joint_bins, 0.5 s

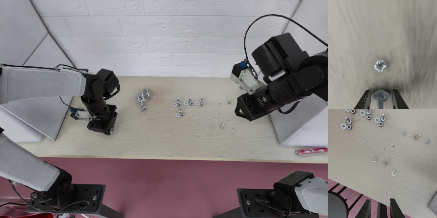R joints 27 64 59 -64 1 0, 215 -204 164, 33 16 -93, 44 -90 1, 26. L joints -19 90 48 -47 0 -100, 230 230 14, 0 0 -100, 99 -15 0, 29. Camera -85 12 569, 60 3 -80, 3 -100 -1

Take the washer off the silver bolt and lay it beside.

128 128 128 128 128 128 72 127 122 128 125 127 128 0
